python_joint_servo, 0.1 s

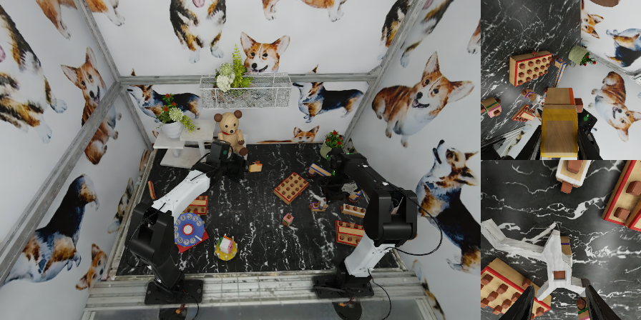R joints -3 101 78 -67 0 87, 320 -316 103, 0 0 -100, -100 -1 0, 52. L joints -26 96 77 -16 30 -96, 391 15 235, 41 -76 -51, 59 -21 78, 31. Camera -130 71 884, 65 -2 -76, -3 -100 0
right.servo_j([-0.049, 1.757, 1.369, -1.178, -0.007, 1.521])
right.gripper.move(0.052)
left.servo_j([-0.457, 1.678, 1.344, -0.282, 0.528, -1.670])
left.gripper.move(0.031)

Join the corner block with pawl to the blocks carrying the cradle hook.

right.servo_j([-0.048, 1.768, 1.310, -1.099, 0.001, 1.523])
right.gripper.move(0.051)
left.gripper.move(0.000)
